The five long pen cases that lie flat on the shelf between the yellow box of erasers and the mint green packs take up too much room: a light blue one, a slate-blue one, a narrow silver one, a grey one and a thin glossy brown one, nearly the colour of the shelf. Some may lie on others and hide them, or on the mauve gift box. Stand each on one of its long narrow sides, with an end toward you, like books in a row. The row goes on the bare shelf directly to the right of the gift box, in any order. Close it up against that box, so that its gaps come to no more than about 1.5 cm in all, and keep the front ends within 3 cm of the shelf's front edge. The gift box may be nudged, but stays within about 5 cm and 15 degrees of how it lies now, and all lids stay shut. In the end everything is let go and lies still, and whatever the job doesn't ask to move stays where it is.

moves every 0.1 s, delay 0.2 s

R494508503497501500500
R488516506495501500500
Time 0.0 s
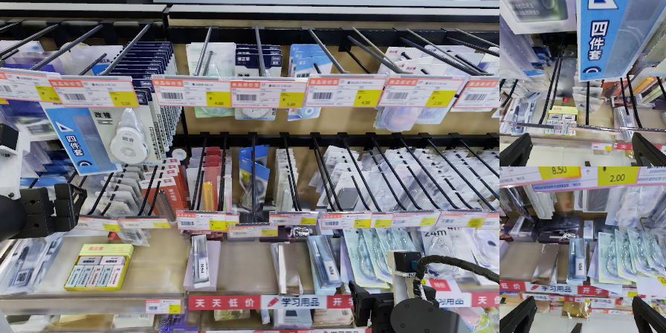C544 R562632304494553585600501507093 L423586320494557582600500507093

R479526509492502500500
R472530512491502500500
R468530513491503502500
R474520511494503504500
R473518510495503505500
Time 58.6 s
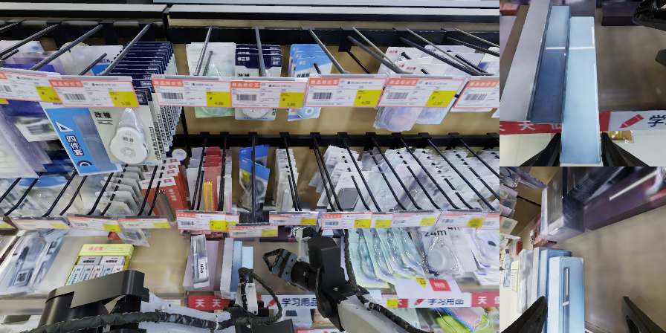C544 R519675337445559559571570497073 L501680314501568573600500498045

L498503490499500501500
L499503479499500500500
L499503472
L498502470
L494503481499497501462
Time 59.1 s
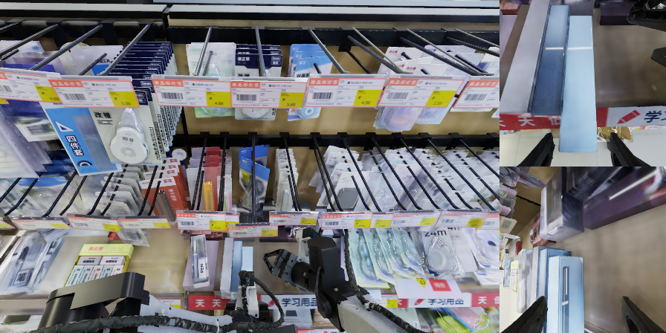C544 R519676337445559559571570496073 L502679311502568573600500497053

L491503490499496501462
L491504500499497501481
L494504506
L493504511498499500500
L493504515
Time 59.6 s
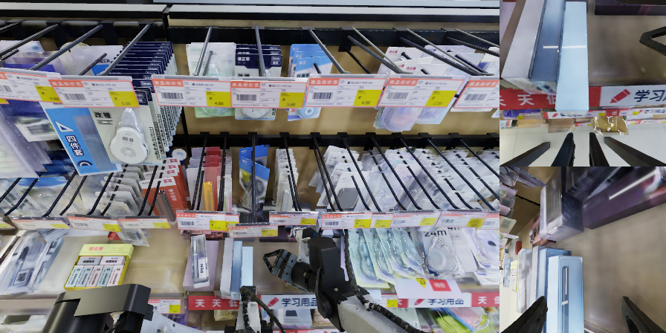C544 R519676337445559559571570496073 L503679305503568573600498498016

L494505520497502500500
L497504523496503500500
L500504519496504499500
L503504512496504499500
L504498494497504499500
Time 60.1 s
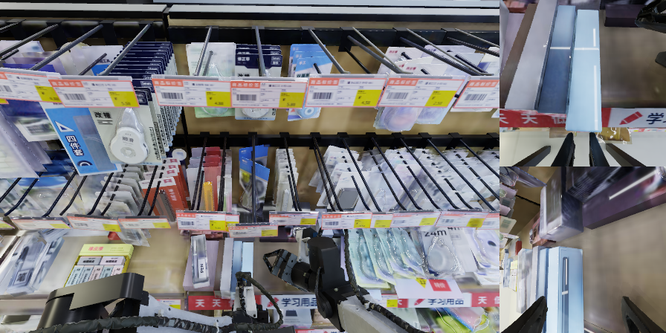C544 R519676337445559559571570496073 L501679314500568574600499501016

L505490481498503498500
L489487482497499499508
L473486489495495499508
L459489497494492501500
L452491505494491503516
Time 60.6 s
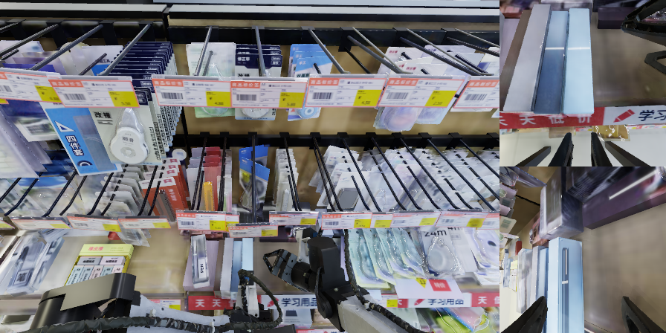C544 R519676337445559559571570496073 L501676312503568573600498498021

L450494507494493505516
L451494510494494506508
L463498505494497505500
L468500505495498505516
L472502506495499505516
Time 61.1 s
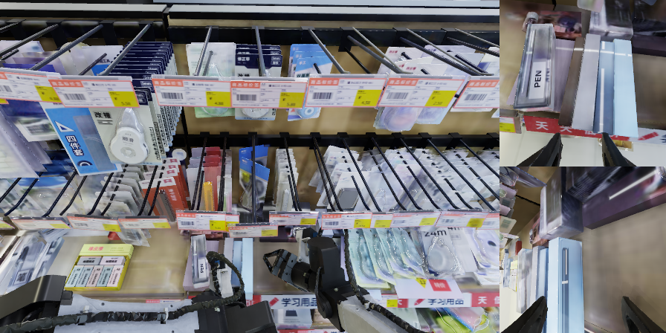C544 R519676337445559559571570496073 L486668317494568573599496512039

L472502508496499504509
L476502506496500503500
L481503504496501502500
L487505501496502501500
L491508501495502501516
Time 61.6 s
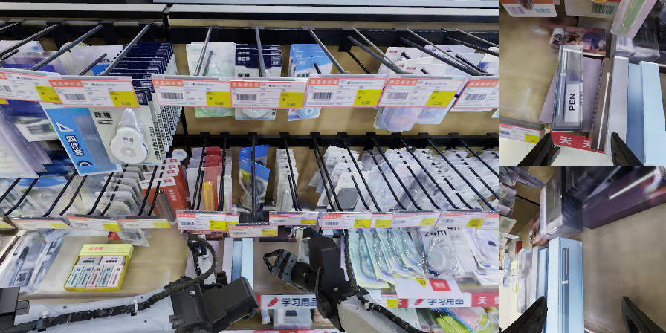C544 R519676337445559559571570496073 L476664323487567573598499518054

L494510501495503501516
L496511503495503501508
L497510503496503500500
L498509503496503499500
L499509503497503499500
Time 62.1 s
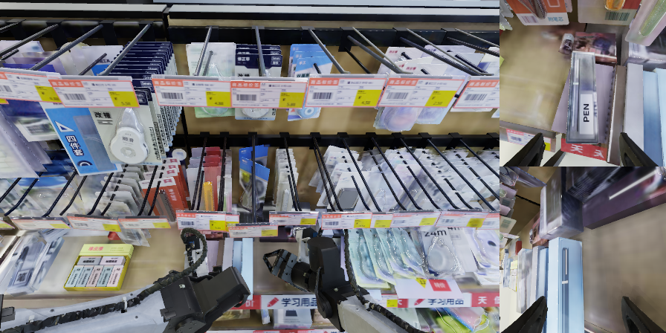C544 R519676337445559559571570496073 L471664325484567572598503520070

L501509501497503498500
L502508499497503498500
L503508497497503497500
L503508497496502497500
L503508497496502497500
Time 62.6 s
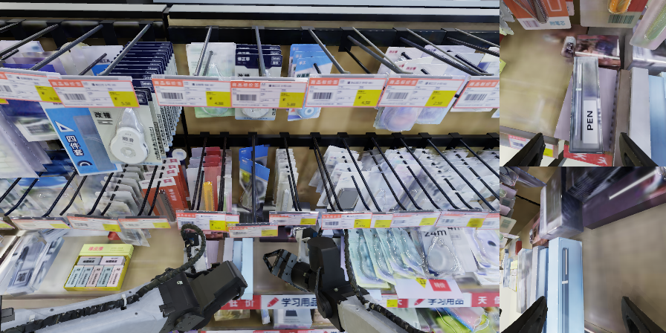C544 R519676337445559559571570496073 L470664327483567572598504519070

L502508497497502497500
L502507497497502498500
L502505497
L502501499
hold
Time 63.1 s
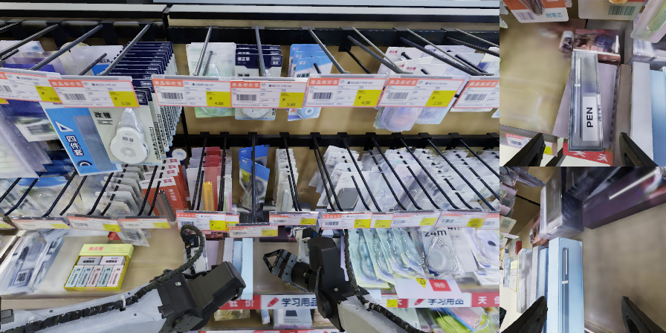C544 R519676337445559559571570496073 L470666326485569571598503518070

hold
hold
hold
L498505508500500501500
L496511516499500503500
L494516528
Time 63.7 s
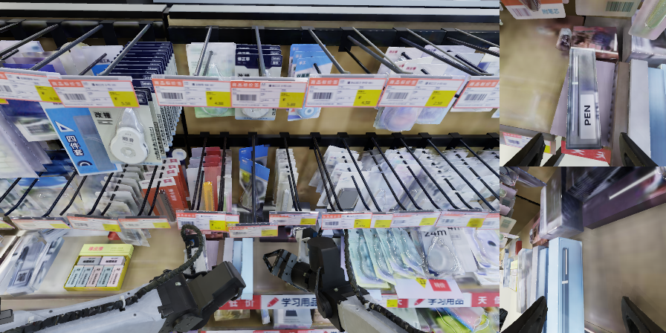C544 R519676337445559559571570496073 L471666326486570570598502517070

L496518535498501502500
L500514534
L506507538501504498500
L510502542503505497500
L510498541504504496500
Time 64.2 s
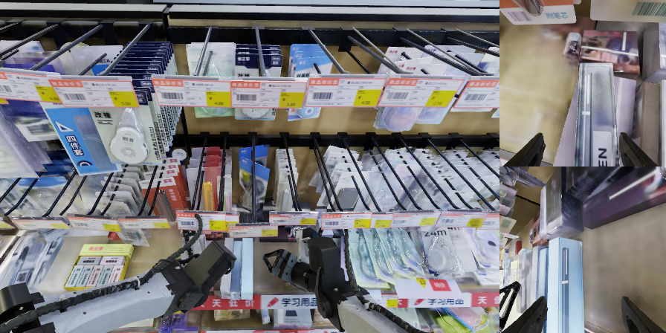C544 R519676337445559559571570496073 L466672337480571568597506522070

L511498538504504496500
L511500534504504496500
L508505523503504497500
L506507513502503498500
L507501507503503498482
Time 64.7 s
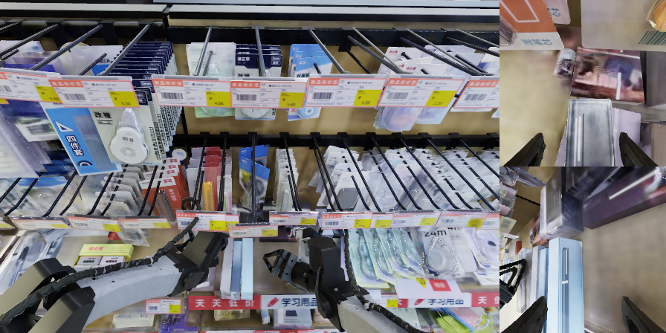C544 R519676337445559559571570496073 L465675349482571568598505520070

L505500503502502498482
L503501501501501499490
L503501502
L503501502
L503501502
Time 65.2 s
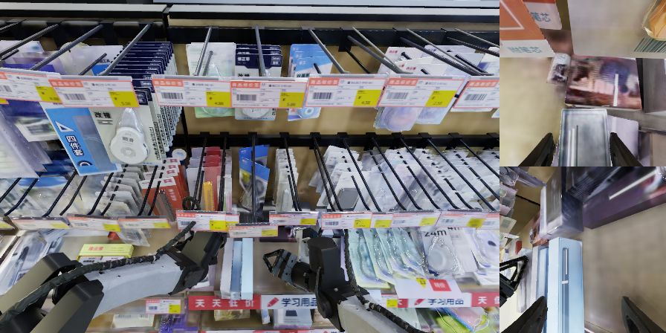C544 R519676337445559559571570496073 L466676351484570570598503519053

L503501501
L502501501
L501502500500500500478
L501503499500500500478
L501502499500500500489
L500502499499500500490
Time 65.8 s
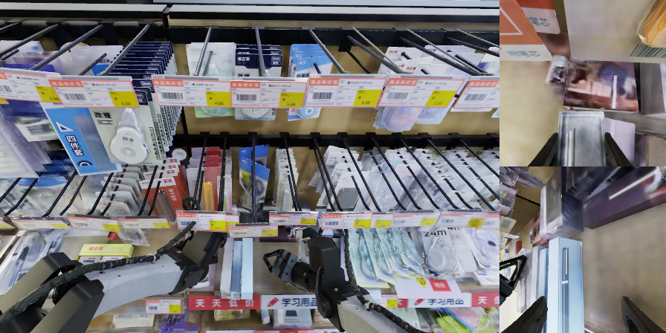C544 R519676337445559559571570496073 L466675351485569571598502519041

L499502499499500500490
L499502499499500500490
L500502499
L500502499
R496501490499501499500 L501491496501499499490
R492503479498501498500 L502480492502498499490
R484496473499503498500 L498480479503500494490
R482491475500507498500 L495480468504503489490
R486491482500509498500 L492485468505503488490
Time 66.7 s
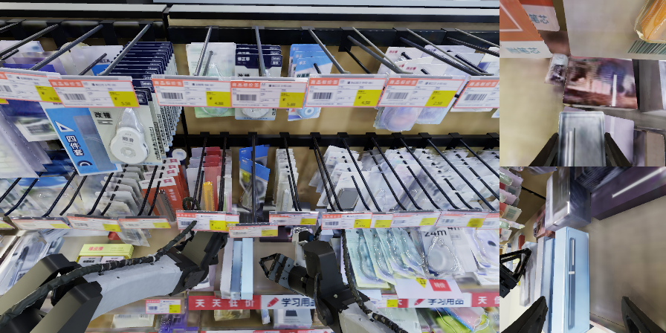C544 R515674332442558557571571500073 L467674350486570570598502518041

R490491486500513498500 L497488477504503485490
R491488489501515498500 L504488489504502482490
R490484492502514498500 L506487495504502482490
R487481492505515499500 L510487501504502479490
R485483492506517498500 L514487505504502477490
